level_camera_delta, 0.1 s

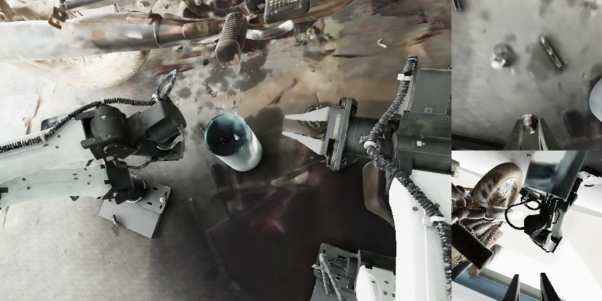R -36 468 172, -94 14 31, -25 32 -91, 22. L -327 647 209, 4 98 18, 100 -4 -3, 17. Camera 712, -29 92 27, 95 30 0

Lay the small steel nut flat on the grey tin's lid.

R500500500500500500501 L530437513506483494483
